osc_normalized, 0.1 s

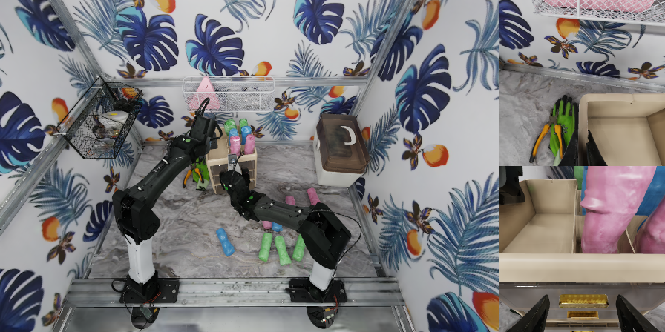R 406 7 213, 95 16 -28, 17 -99 0, 67. L 520 129 274, 80 15 -57, 18 -98 -1, 8. Camera -116 -58 886, 62 0 -78, 0 -100 0

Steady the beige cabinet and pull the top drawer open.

[0.000, 0.000, 0.000, 0.000, 0.000, 0.000, -0.45, 0.000, 0.000, 0.000, 0.000, 0.000, 0.000, 1.00]
